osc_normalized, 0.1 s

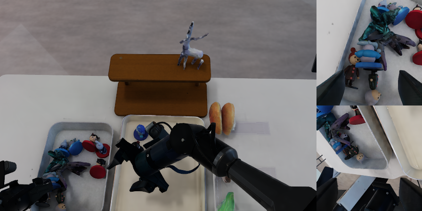R 247 113 153, -12 69 -72, -49 -67 -56, 68. L 220 334 114, 55 -6 -83, 28 -92 26, 58. Camera 5 -12 866, 52 7 -85, 6 -100 -4

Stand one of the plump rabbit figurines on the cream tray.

[0.000, 0.000, 0.000, 0.000, 0.000, 0.000, -0.38, 0.000, 0.000, 0.000, 0.000, 0.000, 0.000, -0.17]
